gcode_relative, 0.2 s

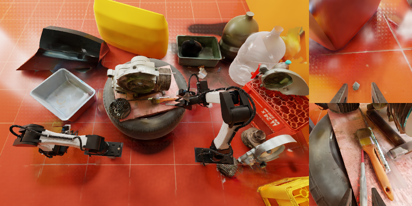R 300 -98 267, 4 86 -51, 100 -6 -3, 28. L 137 603 42, 86 -3 -52, -1 -100 3, 32. Camera -177 8 1176, 46 3 -89, 7 -100 0

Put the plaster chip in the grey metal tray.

T1 G91 G1 X1.4 Y2.4 Z-4.1 A0.4 B-0.6 C0.3 S27.2
T2 G91 G1 X0.3 Y0.6 Z-5.1 A0.2 B0.0 C0.3 S32.2
